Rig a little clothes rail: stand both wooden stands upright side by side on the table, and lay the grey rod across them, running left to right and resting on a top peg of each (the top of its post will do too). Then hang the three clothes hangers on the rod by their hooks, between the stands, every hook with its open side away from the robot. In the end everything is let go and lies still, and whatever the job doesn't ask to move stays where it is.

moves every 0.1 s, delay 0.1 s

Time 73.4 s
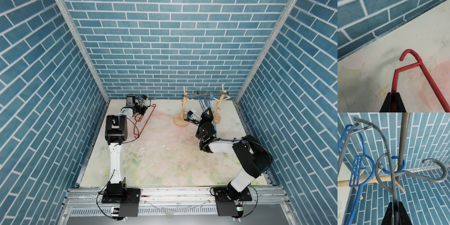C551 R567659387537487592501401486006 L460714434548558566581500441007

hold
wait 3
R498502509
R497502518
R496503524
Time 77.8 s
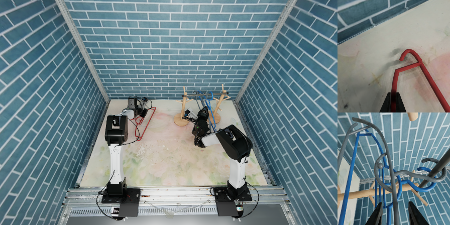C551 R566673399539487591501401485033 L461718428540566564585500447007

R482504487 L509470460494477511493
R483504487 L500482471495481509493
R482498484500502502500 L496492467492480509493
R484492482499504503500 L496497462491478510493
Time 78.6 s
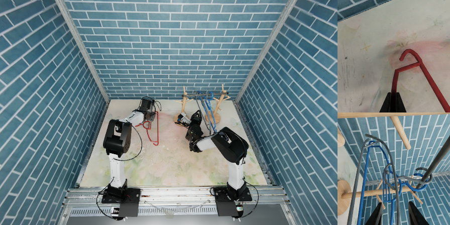C551 R554673393535490593501401489033 L469708409507578562596512473007

R527455493497503508500 L498493455493481510493
R523465487494500507500 L498493452492479511493
R516477487493498505500 L495494456493481510493
R511483477492496504500 L494494456493481510493
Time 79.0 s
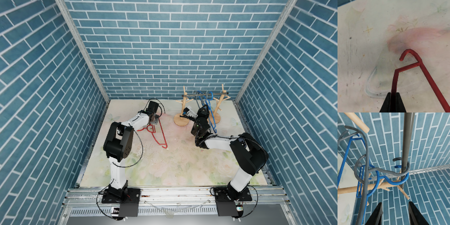C551 R562658390538493592508401489033 L473706398492582557597519486007

R507490470491495504500 L491493456494481510493
R505491462490493504500 L492491453494480511493
R499490457491492505500 L495488451495481511493
R494495455491492505500 L495485450495482512493
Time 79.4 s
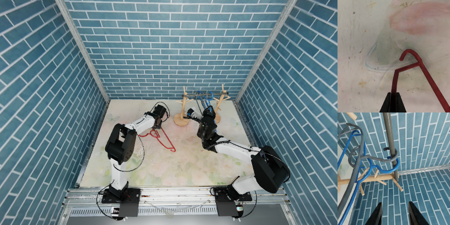C551 R565652381534500594512401495033 L475707386477585548596527498007

R492502455489492504500 L494484449496482512493
R496508468490495502500 L490485461497485510493
R497509467491496501500 L489486462497486510493
R496509463492496501500 L488487462497487510493
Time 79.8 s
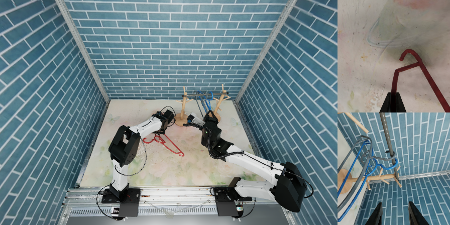C551 R561649369522508597517402504033 L478706374465585539593535508007

R492506455492495502500 L491488458496487511493
R499502465494498502500 L492490464497490510493
R499503468494500501500 L490491469497491509493
R495503467494499501500 L487493472497492510493
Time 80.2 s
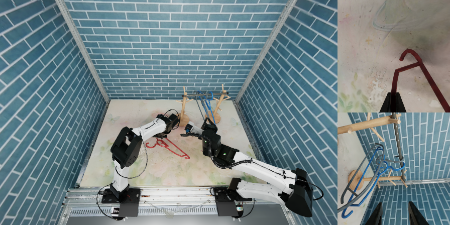C551 R555652358512515598517402513033 L480704365458584534591539515007

R489499461495497502500 L488493471496492510493
R496493470498499504500 L490494476497494509493
R498493473498501504500 L489495483498496508493
R493496473498501503500 L487497489498497508493
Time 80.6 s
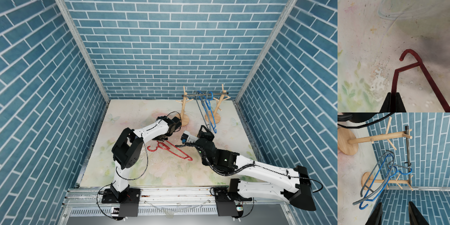C551 R548655348503522597514403522033 L480703359454584530589542519007

R485497469498499503500 L487498491498498508493
R490498477 L488498492498499508493
R492500480499501501500 L489498493498499507493
R489498479500501501500 L490499494498500506493
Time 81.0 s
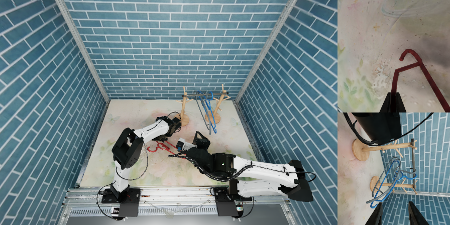C551 R540657339496527596514405528033 L479702358452583528587544521007

R481497475501500501500 L493500496498500505493
R487495481502501502500 L496501497499500503493
R490496483502502502500 L498501498
R488495482502502502500
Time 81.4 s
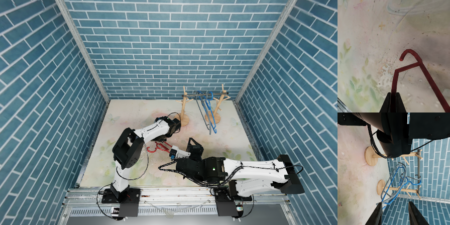C551 R531660331491531595511406532033 L477702357448581527585548521007

R479495477502500502500
R486494482
R489497485503502501500
R487497485503502501500
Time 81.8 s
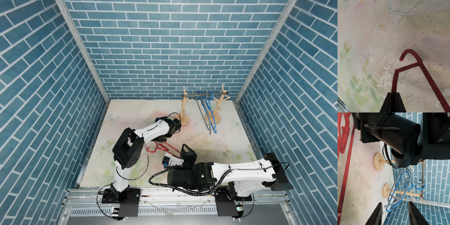C551 R523663324488534593510407535033 L477702357448581527585548521007

R478500480503501500500
R485498485504501500500
R487501488503502500500
R486504488503503500500
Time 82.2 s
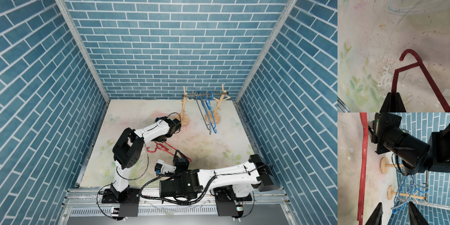C551 R514667318487535593510408537033 L477702357448581527585548521007

R479508485503502500500
R485506488503502499500
R491506493503502499500
R494503497502502499500
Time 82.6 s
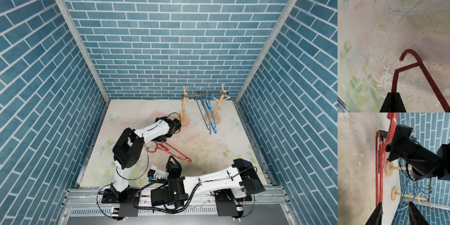C551 R507673313488536593510408537033 L477702357448581527585548521007

R492504497
R493505496
R494503496
R497498498
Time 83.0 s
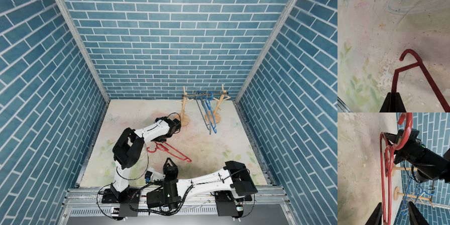C551 R503678312489536593509408537033 L477702356447581527585548521007

R498497501502501500500
R499496503
R499498504
R499499506
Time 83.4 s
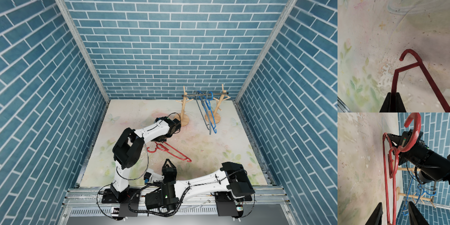C551 R502680311489537592510408538033 L477702356448581527585548521007

R500501506502501499500
R501501506503501497500
R504501506503501496500
R505499505503501495500
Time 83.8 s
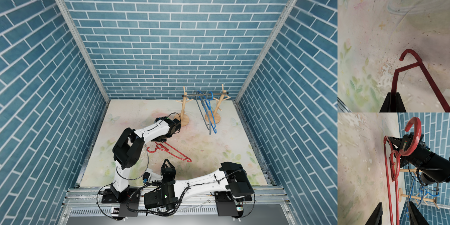C551 R501681312488537592513408538033 L477702357448581527585548521007

R505496504503500496500
R505496504503500495500
R505496504503500496500
R506496504503501496500
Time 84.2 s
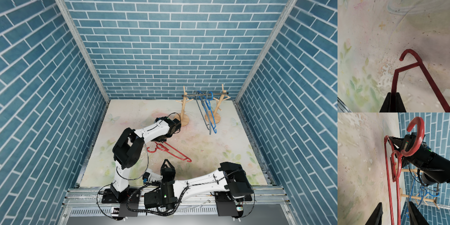C551 R501681312489537592512408538033 L477702357448581527585548521007

R505496503503500496500
R504496502503500497500
R502496501
R501496501
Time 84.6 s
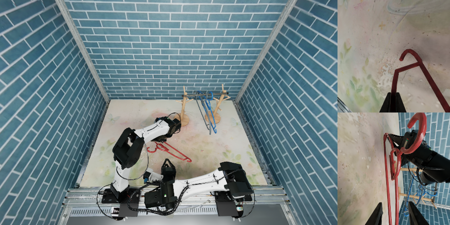C551 R502681312490536593509408537033 L477702357448581527585548521007

R500497501
hold
hold
hold
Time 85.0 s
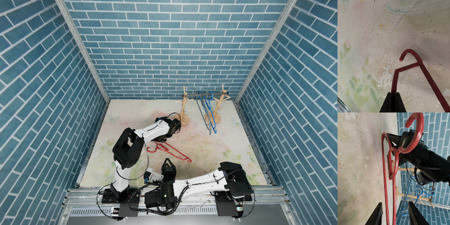C551 R502680313490535593508407535033 L477702356448581527585548521007

hold
hold
R502503506
R505506512
R507508517
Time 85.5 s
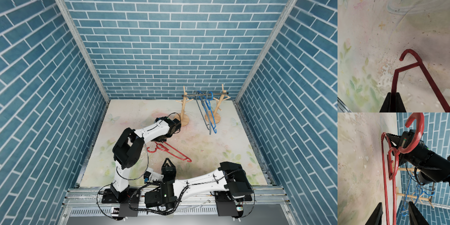C551 R503683314492534594507407535033 L477702356448581527585548521007

R506503518500498503500
R501496516500497505500
R498493513500497506500
R495493511500497506500
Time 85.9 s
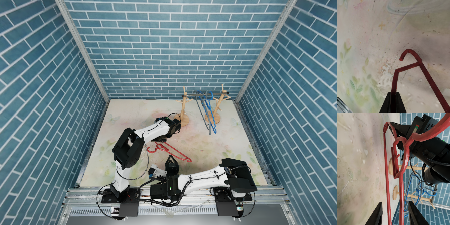C551 R507686320493534594504406535033 L477702356448581527585548521007

R496495510500498505500
R497495510499498505500
R497493509499498505500
R497493508499498505500
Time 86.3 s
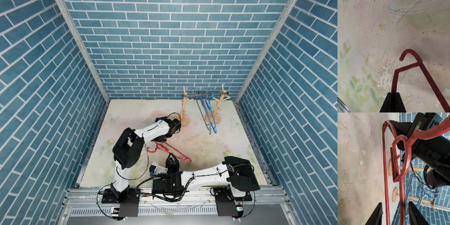C551 R508688323492534594504406534033 L477702356448581527585548521007

R496493507499498505500
R495494505499498505500
R496495505498498505500
R497495506498498506500
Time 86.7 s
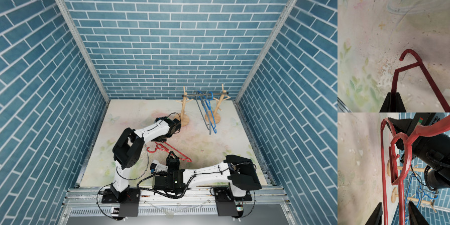C551 R508688326492533594503406533033 L477702356448581527585548521007

R497494505498498506500
R495493502498498506500
R493492499498498506500
R494493498497498505500
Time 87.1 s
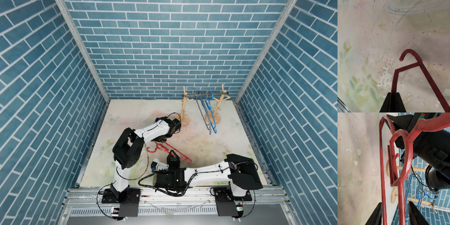C551 R509688328492533594504406533033 L477702356448581527585548521007

R494493498497498505500
R494493498497498505500
R494493498498498505500
R495495498498498504466
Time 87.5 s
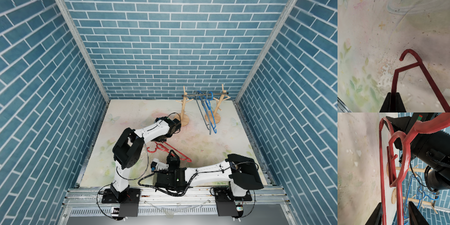C551 R508688328491533594505406534033 L477702356448581527585548521007

R497498499499499503466
R498500500499499501487
R499501500499500501494
R499501499500500501494
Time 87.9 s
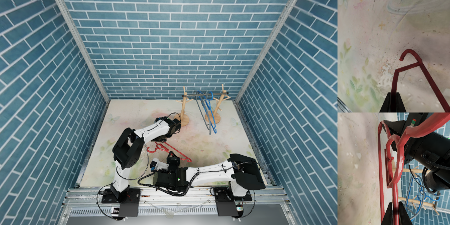C551 R508686327490534593507406535007 L477702356448581527585548521008

R499501499500500501494
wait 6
L500500500500500500527
L500500500500500500527
L500500500500500500521
R502500501
R503500501 L504494502
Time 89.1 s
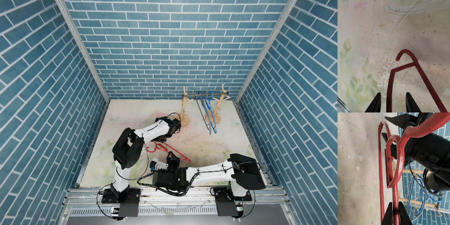C551 R507687327488535593509407536007 L477702356448581527585548521033

R503500501 L507487503
R503500500 L511480505
R503500500 L512478505
R502500501 L510479504498500501500
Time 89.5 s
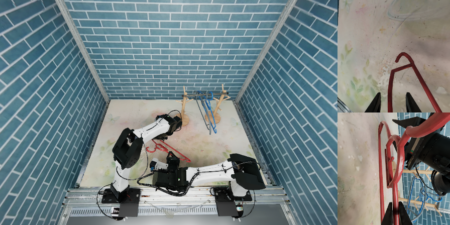C551 R507687327489535593509407536007 L479696359450581530587545522033

R502500501 L507481504498499502500
L493487508500496497500
L480491512503492493500
R511499502500503502494 L472494514505490490500
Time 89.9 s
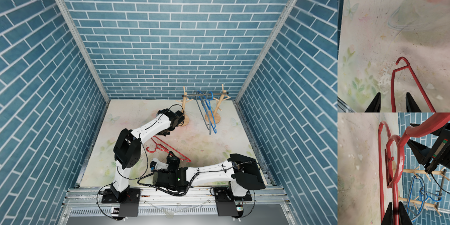C551 R507687327489535593508407536007 L482689361453582531588542523033

R520499503498505506494 L470490517508490487500
R534498504497509511494 L480490516509493488500
R543494506496512516494 L488494514507495490500
R533492505496510515494 L496500511504498493500
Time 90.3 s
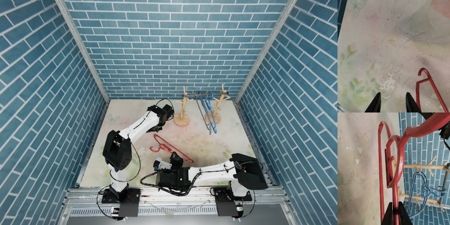C551 R514688328492536593513408536007 L471685364458585532588530536033

R534494505495511516494 L499503508502499496500
R536498504494512517494 L501504505
R533501503494510514494 L501502504
R536501503493511515494 L501502503
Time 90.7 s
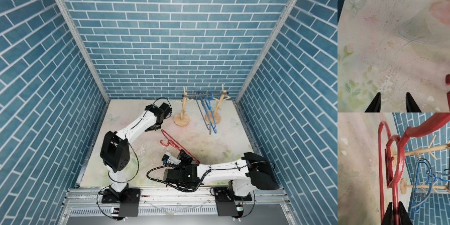C551 R525685330498537593531412536007 L471685366461586533589526538033

R537501503493511517494 L500502503
R531501502494510514494 L500502502
R534501503493511515494 L499502502
R535501504492512515494
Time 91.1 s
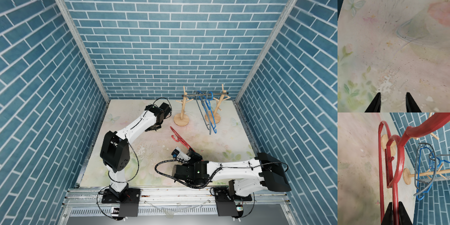C551 R536684332503541591547419535007 L471685367462586534589525538033

R531503503493510513494
R531502505493512513494
R532503507492513514494
R535503514491517515494
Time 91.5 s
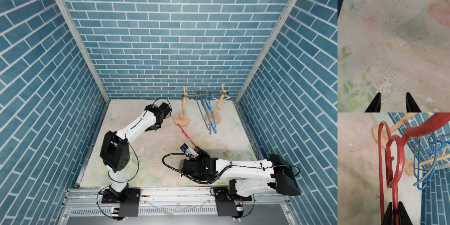C551 R546684335509545589561427531007 L471685367462586534589525538033

R534501517492518515494
R526498523492518515494
R519495528493517515494
R507493522495511513494
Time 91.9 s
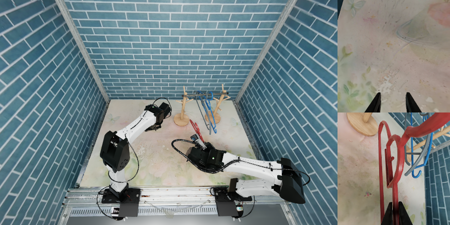C551 R559684342523552582575437519007 L471685367462586534589525538033

R499488526497507513494
R495488530498504512494
R493489528498503511494
R491485531500501511494
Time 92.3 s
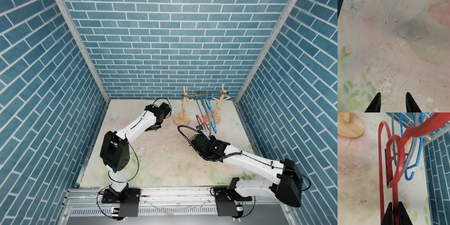C551 R564681350528557577583445510007 L471685367462586534589525538033

R488484532501498511494
R487482536503497511494
R486481537504497511494
R483481535504495510494
